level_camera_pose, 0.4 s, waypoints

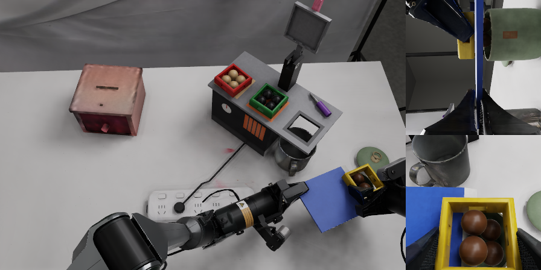R 347 731 309, -33 71 63, 91 5 41, 63. L 207 740 300, 91 8 42, -7 100 -3, 4. Camera 847, 0 86 51, 100 0 0
R587683327467571563591505541063 L552685325591508542493600497004

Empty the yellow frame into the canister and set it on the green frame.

R587683327467571563591506541056 L546685323590510542491600496000
